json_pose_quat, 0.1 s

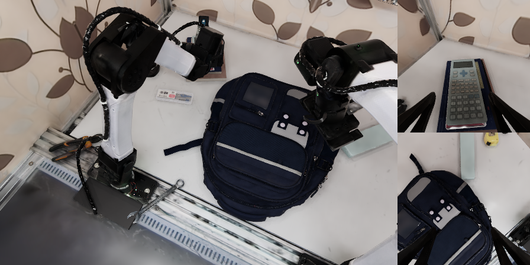R 286 -137 186, 26 -28 -93, -71 -71 1, 93. L 491 288 84, 79 36 -50, 39 -92 -4, 92. Camera -122 2 706, 44 22 -87, 43 -90 0
{"right": {"position": [0.286, -0.137, 0.186], "rotation": [0.080, 0.907, -0.375, 0.176], "gripper": 0.093}, "left": {"position": [0.491, 0.288, 0.084], "rotation": [0.116, -0.850, -0.165, -0.487], "gripper": 0.092}}

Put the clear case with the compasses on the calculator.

{"left": {"position": [0.472, 0.283, 0.091], "rotation": [0.080, -0.888, -0.040, -0.450], "gripper": 0.093}}
